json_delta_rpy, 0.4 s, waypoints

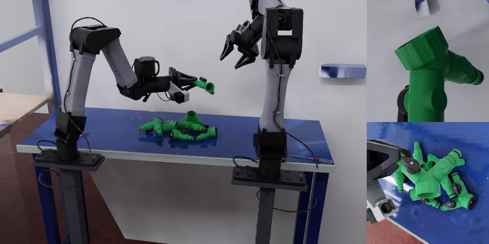R 300 -166 284, 21 58 -79, 31 -80 -51, 61. L 347 -35 188, 39 -92 1, 21 8 -98, 19. Camera -1010 -241 610, 91 16 -39, 18 -98 0

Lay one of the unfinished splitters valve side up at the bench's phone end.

{"right": {"position": {"x": 9.8, "y": 45.7, "z": -74.8}, "rotation": {"roll": 9.4, "pitch": 3.2, "yaw": -0.8}, "grip": 0.67}, "left": {"position": {"x": 0.0, "y": 0.0, "z": 0.1}, "rotation": {"roll": -0.2, "pitch": 0.4, "yaw": 0.0}, "grip": 0.00}}
